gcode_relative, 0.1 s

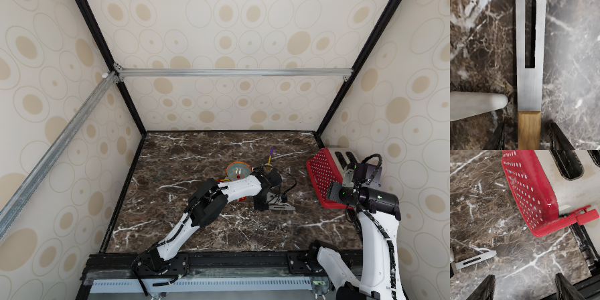R 195 -380 232, 49 -21 -84, -39 -92 0, 60. L 238 -128 14, -1 -21 -98, -100 6 0, 41. Camera -120 66 885, 63 -2 -77, -2 -100 1

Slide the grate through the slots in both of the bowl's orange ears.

T1 G91 G1 X0.0 Y0.0 Z0.0 A0.0 B0.0 C0.0 S60.0
T2 G91 G1 X0.9 Y-0.1 Z0.9 A0.4 B0.0 C0.0 S12.8
